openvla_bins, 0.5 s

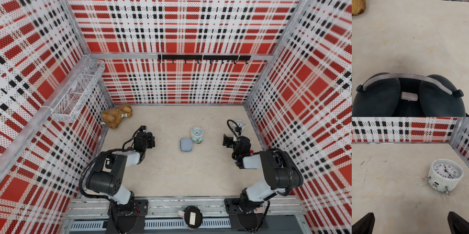R 373 125 959, 6 -48 88, 100 3 -5, 92. L -197 142 960, -2 -25 97, 100 -1 2, 83. Camera 888, 2 -64 -77

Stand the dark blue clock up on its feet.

128 128 128 128 128 128 255 128 131 131 126 128 128 117
